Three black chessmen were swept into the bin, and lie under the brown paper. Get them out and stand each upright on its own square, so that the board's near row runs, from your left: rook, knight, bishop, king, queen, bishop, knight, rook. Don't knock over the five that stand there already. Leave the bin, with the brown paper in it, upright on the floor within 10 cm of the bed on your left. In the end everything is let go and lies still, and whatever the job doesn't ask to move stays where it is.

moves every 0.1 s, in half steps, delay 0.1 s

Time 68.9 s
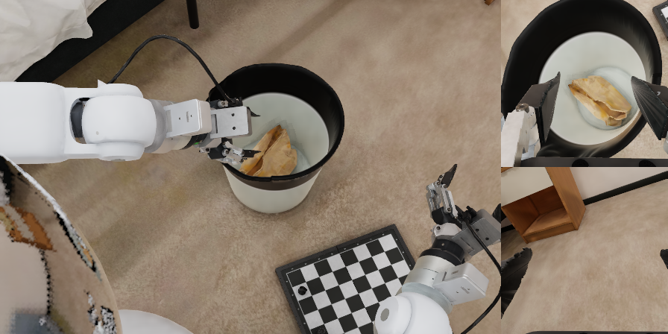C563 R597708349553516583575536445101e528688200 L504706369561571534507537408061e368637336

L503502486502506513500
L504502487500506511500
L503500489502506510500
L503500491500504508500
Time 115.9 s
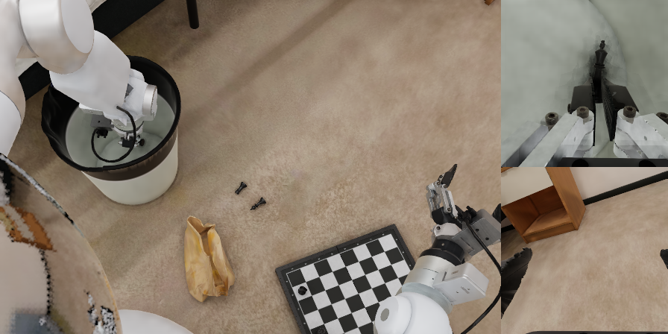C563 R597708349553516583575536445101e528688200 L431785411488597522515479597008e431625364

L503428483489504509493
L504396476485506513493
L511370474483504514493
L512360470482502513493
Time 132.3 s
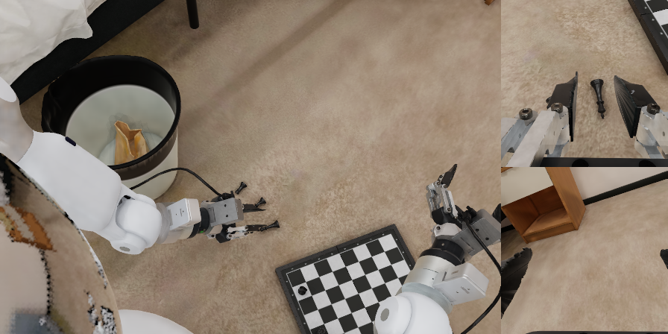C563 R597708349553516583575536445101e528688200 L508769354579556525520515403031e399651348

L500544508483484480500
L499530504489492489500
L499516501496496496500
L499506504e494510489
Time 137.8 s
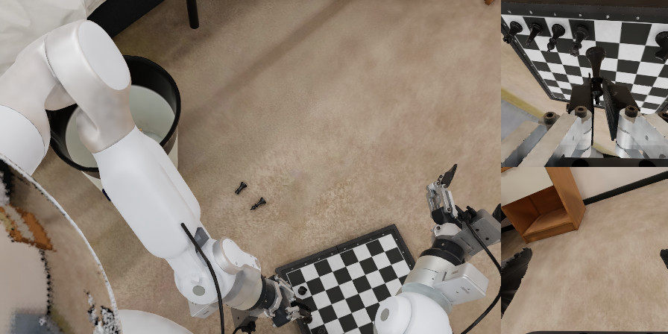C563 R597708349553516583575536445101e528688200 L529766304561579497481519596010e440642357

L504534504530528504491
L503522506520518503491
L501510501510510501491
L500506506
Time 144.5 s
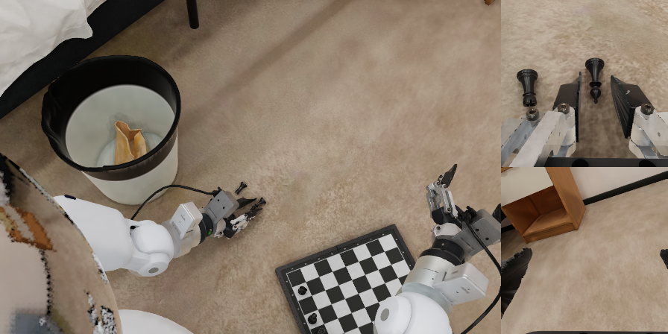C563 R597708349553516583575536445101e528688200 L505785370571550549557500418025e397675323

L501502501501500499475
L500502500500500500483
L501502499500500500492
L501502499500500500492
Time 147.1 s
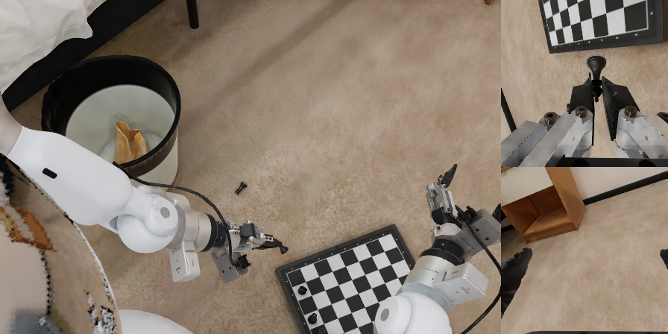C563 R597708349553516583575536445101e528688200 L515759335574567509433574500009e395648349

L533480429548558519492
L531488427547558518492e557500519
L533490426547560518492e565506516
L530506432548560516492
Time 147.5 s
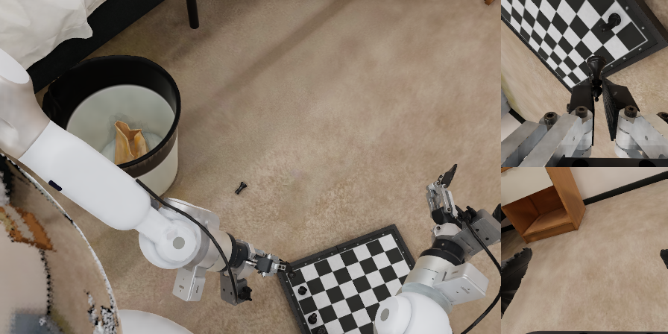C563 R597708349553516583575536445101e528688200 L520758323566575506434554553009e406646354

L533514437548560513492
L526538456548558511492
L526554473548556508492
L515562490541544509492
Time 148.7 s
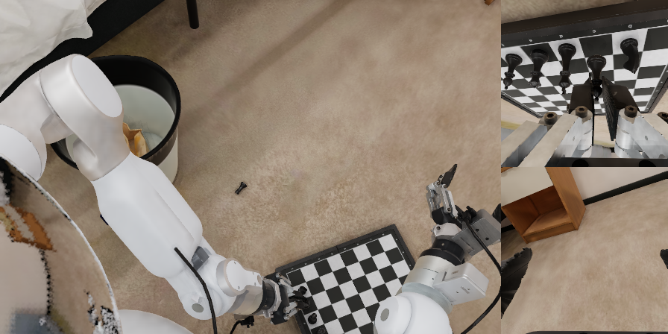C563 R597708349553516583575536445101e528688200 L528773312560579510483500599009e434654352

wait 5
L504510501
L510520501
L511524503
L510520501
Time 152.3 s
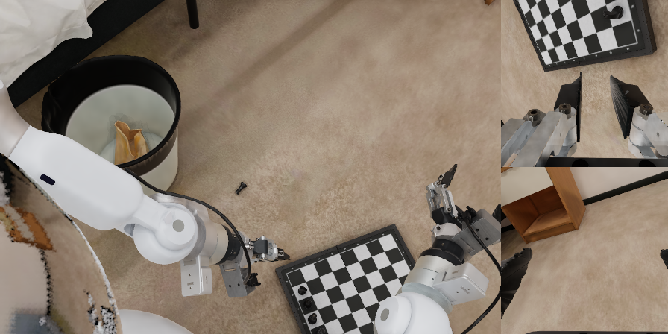C563 R597708349553516583575536445101e528688200 L515755331565575511425566500025e395648348

L454512576459438477505
L456514574459438477500e446510458
L454520576460438478500e453518457
L453522574461436477500
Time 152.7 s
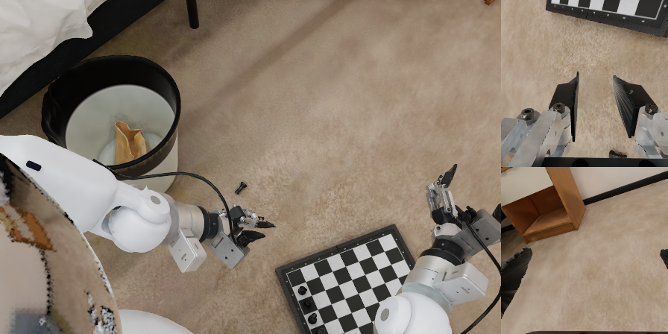C563 R597708349553516583575536445101e528688200 L508757345571567520449569449030e384650342

L453528577467432476500
L456530571470432476500
L459536566471432472500
L457536567474432469500
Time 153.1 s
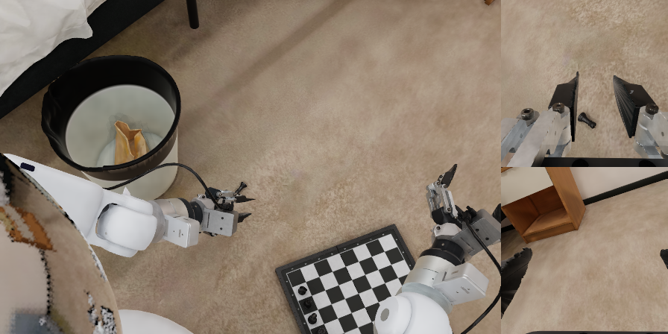C563 R597708349553516583575536445101e528688200 L500761360569561539494558419030e380656333

L459542563474434466500
L463540561473438462500
L474546553470442457500
L484548546470446454500e524562432
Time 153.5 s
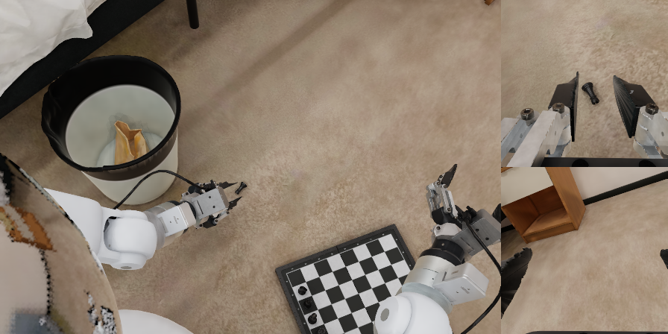C563 R597708349553516583575536445101e528688200 L493769372562554557545535418030e381666322

L493546530473456462500
L497540520477466469500
L503524514484478476500
L500516511491486486500
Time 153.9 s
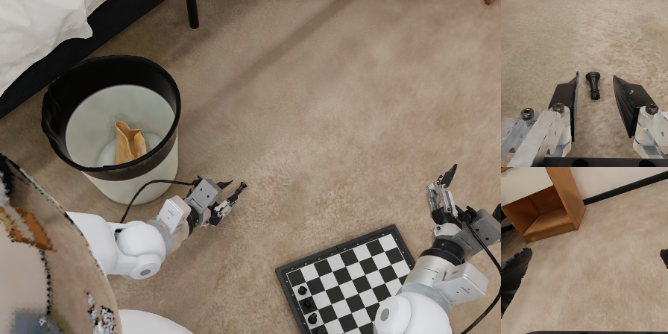C563 R597708349553516583575536445101e528688200 L493777377558550564572505431030e386675312

L499506507496492493500
L501500504
L501496504
L501496504
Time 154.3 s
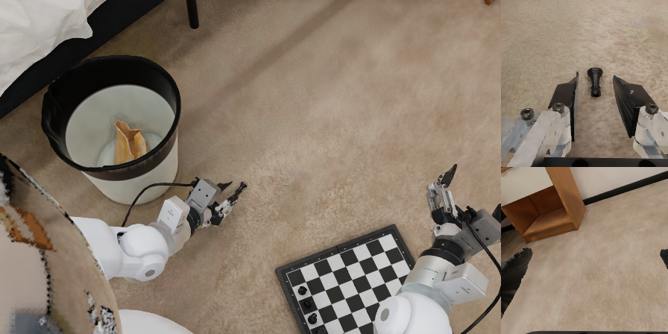C563 R597708349553516583575536445101e528688200 L493779378557550565575500434030e387677310

L501496504
L500498503
L500498503
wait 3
L506514506500498500495
L513528510501496501495
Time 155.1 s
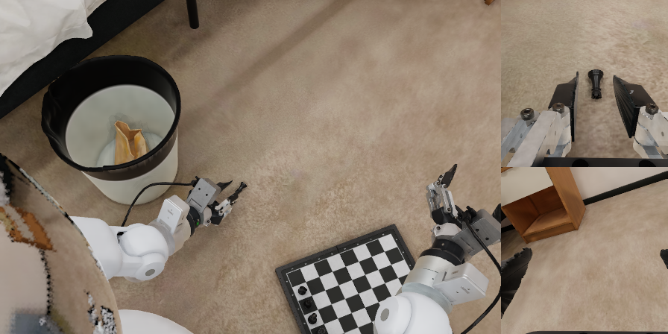C563 R597708349553516583575536445101e528688200 L493779379557549565576499435030e388678310

L513532510501498501495
L510528504
L501522501
L501514499
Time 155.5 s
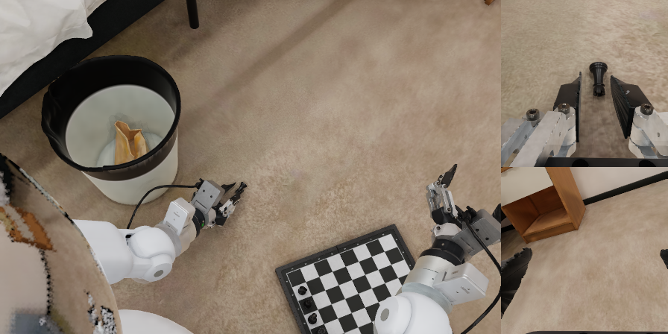C563 R597708349553516583575536445101e528688200 L494784380556549567577500436025e393681309

L504506499500500500475
L504502499501500499475
L504500499501502499484
L503500497500502500491
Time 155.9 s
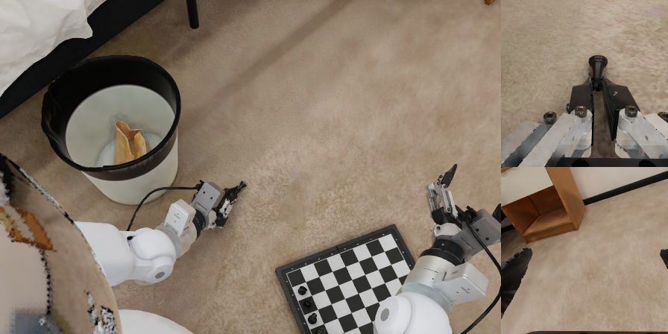C563 R597708349553516583575536445101e528688200 L494785380556549567577500436010e394682308

L503500500500500500491
L503500500500500500491
hold
hold
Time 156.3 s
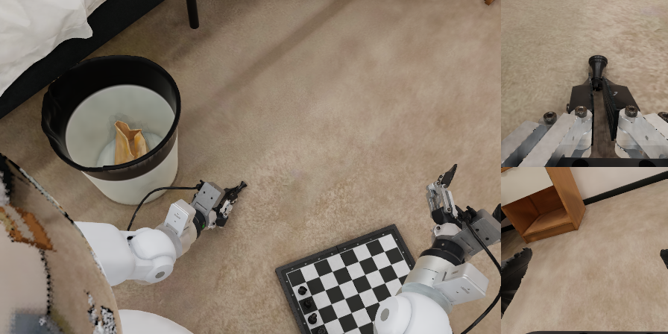C563 R597708349553516583575536445101e528688200 L494785380556549567577499436010e394681308

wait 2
L501488499493496493491
L500476500486492486491
L501446496470480474491
L501426490457472461491
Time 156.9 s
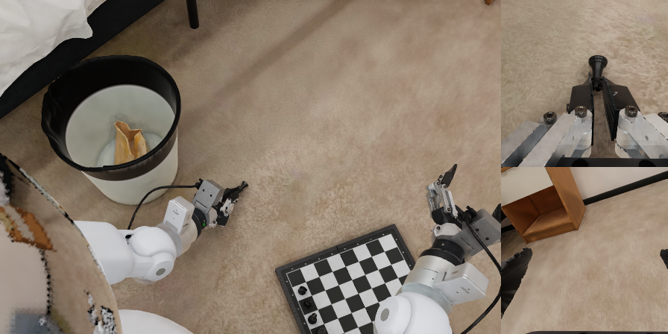C563 R597708349553516583575536445101e528688200 L495783380556551565580488441010e392680308

L519412469447468454491
L523414453441466457491
L537420427439466460491
L544426414437468461491
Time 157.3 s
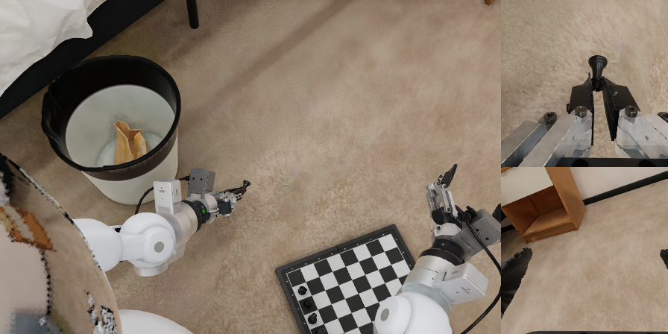C563 R597708349553516583575536445101e528688200 L498769372557559557581447474010e382677302

L549440400434466464491
L549446400433464468491e510524415
L555456389432464470491e525530402
L559462385432462470491
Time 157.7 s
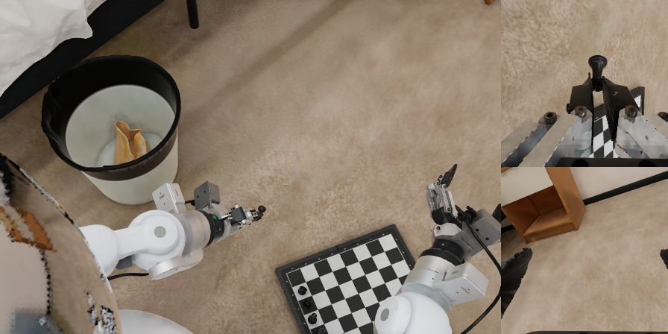C563 R597708349553516583575536445101e528688200 L507759351560570539566429524010e382680289

L555486389435460476491
L552504400435456478491
L540528433435450484491
L526546464435448490491e557520467
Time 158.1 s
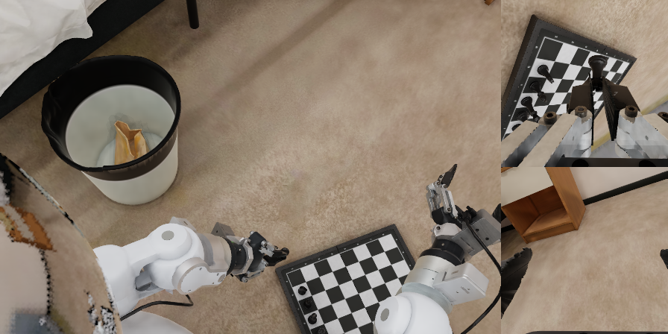C563 R597708349553516583575536445101e528688200 L518758329563574522540444572010e392685272

L515552493439444494491e555518489
L511552505443444498491
L511544505452450498491
L509538508458456498491e548512494
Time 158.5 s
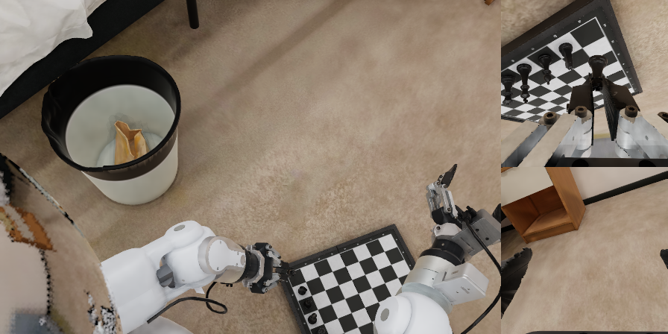C563 R597708349553516583575536445101e528688200 L522768325560579513505481598010e403689266

L504526507470468499491e523506511
L499518510484482502491
L497510506493492502491
L497504506
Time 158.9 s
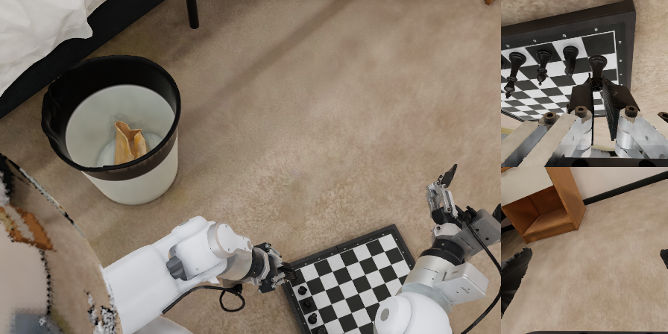C563 R597708349553516583575536445101e528688200 L523773326558581509486499599010e409690265

L499502504
hold
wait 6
L504508501
L510518504
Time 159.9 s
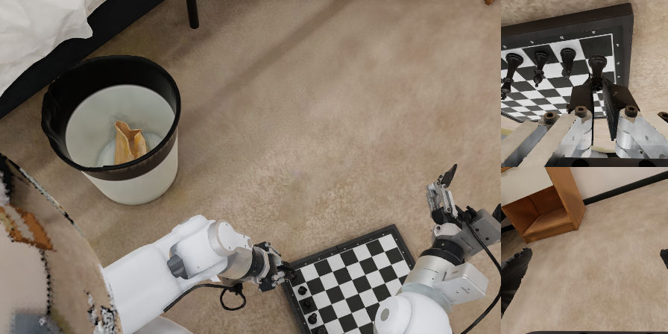C563 R597708349553516583575536445101e528688200 L523773326558581509485500599010e410690265

L510522504
L507520504
L504516501
L501512501e495500514
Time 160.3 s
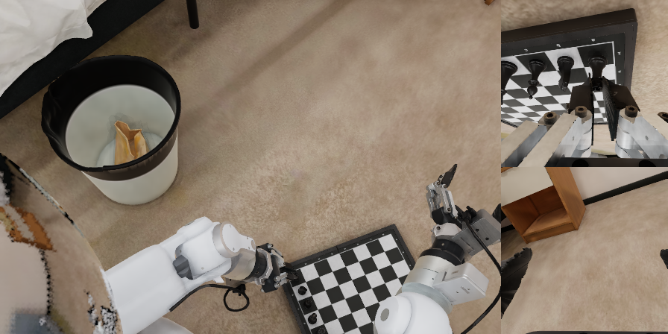C563 R597708349553516583575536445101e528688200 L524777327558581509485500599010e412691266

L501506501e492500511
L499504501
L501500499501500501514
L501500499501500501508
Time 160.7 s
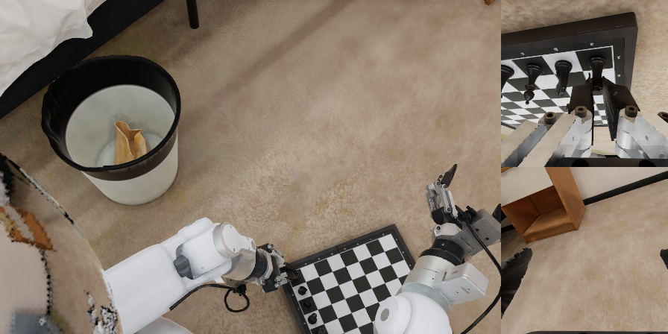C563 R597708349553516583575536445101e528688200 L524779327558581509484500599010e412691268

L501500499500500500506
hold
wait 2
L494488497
L489478497
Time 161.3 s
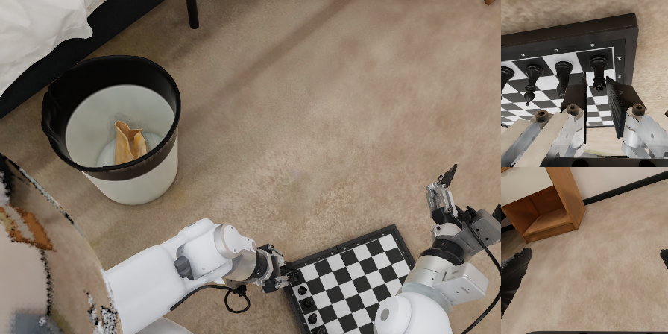C563 R597708349553516583575536445101e528688200 L524778327558581509484500599017e411691268

L480466497
L476460499
L477438500503500497513
L482422502503500494513
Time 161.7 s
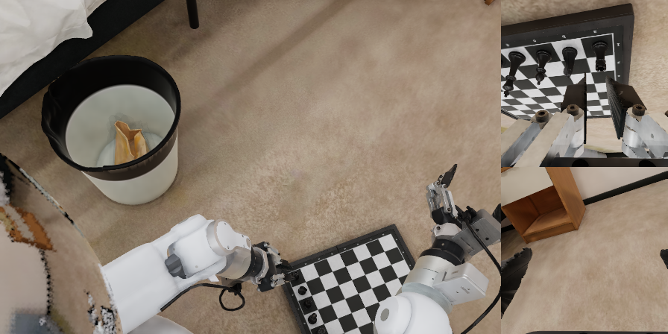C563 R597708349553516583575536445101e528688200 L522771326558581509485500599018e408690266

L483424503503500491518
L486434503501500490511
L487458502501498493510
L490472502501498496505e491494483
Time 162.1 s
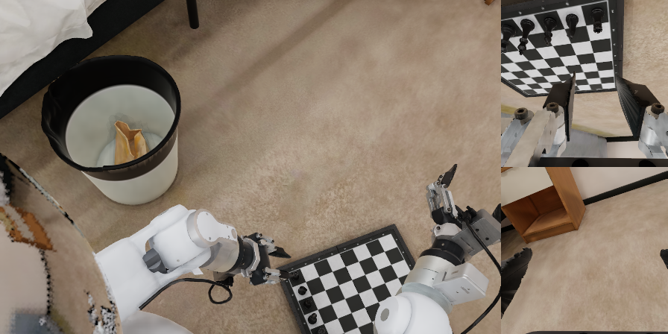C563 R597708349553516583575536445101e528688200 L520757326563577510485500599036e402688264

L494488500
L497496500
hold
hold
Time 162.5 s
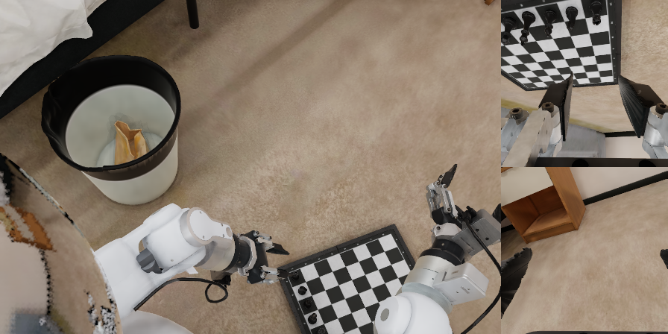C563 R597708349553516583575536445101e528688200 L519755326564576510484500599040e401687262

hold
hold
hold
hold
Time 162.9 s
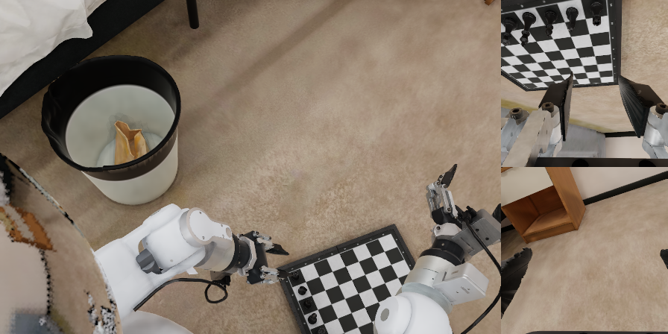C563 R597708349553516583575536445101e528688200 L519755326564576510484500599040e401687262

hold
hold
hold
hold
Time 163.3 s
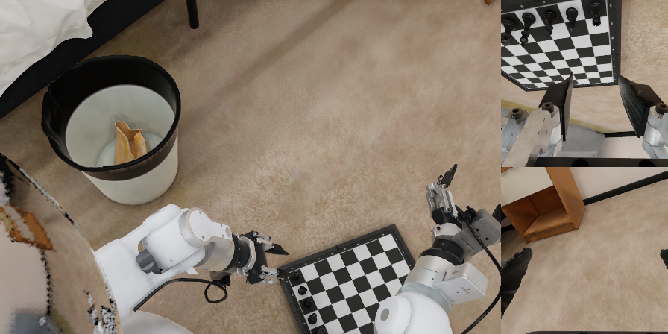C563 R597708349553516583575536445101e528688200 L519755326564576510484500599040e401687262

hold
hold
hold
hold
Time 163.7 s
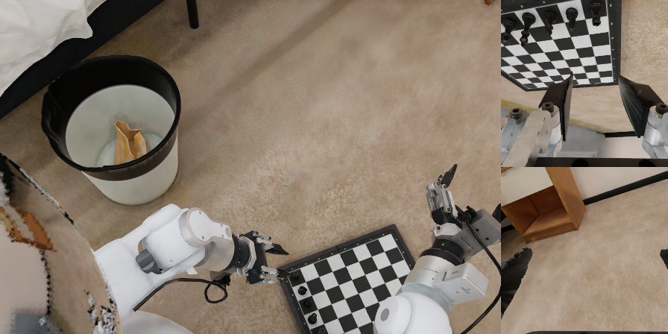C563 R597708349553516583575536445101e528688200 L519755326564576510484500599040e401687262

done
